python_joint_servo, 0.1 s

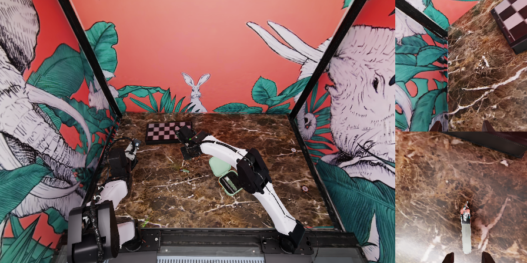R joints 49 141 122 -49 9 21, 400 97 52, 36 17 -92, 41 -91 0, 22. L joints 9 70 24 21 -5 43, 352 397 139, 85 28 -44, -7 -77 -64, 34. Camera -121 55 880, 63 0 -78, 1 -100 1
right.servo_j([0.848, 2.454, 2.132, -0.861, 0.162, 0.363])
right.gripper.move(0.022)
left.servo_j([0.163, 1.220, 0.424, 0.363, -0.092, 0.750])
left.gripper.move(0.034)

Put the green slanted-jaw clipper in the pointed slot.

right.servo_j([0.845, 2.470, 2.144, -0.855, 0.156, 0.351])
